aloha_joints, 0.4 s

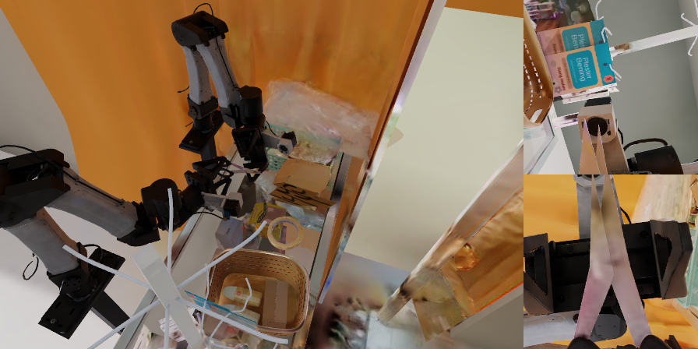R joints 43 91 26 65 -30 81, 234 28 191, 28 96 0, 13 -4 -99, 70. L joints -23 92 27 72 49 -82, 292 47 214, 30 -95 7, -25 0 97, 81. Camera 519 -435 820, -24 60 -77, 93 37 0
[-0.398, 1.609, 0.472, 1.255, 0.862, -1.430, 0.86, 0.758, 1.587, 0.448, 1.131, -0.526, 1.422, 0.74]

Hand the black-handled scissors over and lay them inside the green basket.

[-0.410, 1.612, 0.468, 1.254, 0.844, -1.419, 0.86, 0.761, 1.590, 0.443, 1.184, -0.523, 1.426, 0.31]
